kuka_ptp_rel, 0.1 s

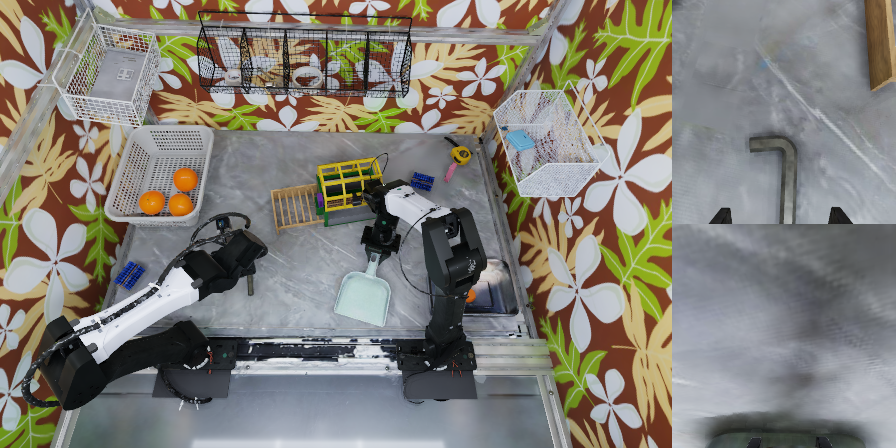R joints 22 111 75 -68 -12 37, 255 -156 38, -30 12 -95, -27 -96 -3, 24. L joints -43 59 41 -47 -30 -49, 223 209 126, 60 11 -79, 19 -98 0, 45. Camera -161 -26 981, 49 -2 -87, 0 -100 2

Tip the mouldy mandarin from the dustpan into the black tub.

R: GRIP(0.0)
L: GRIP(45.9)
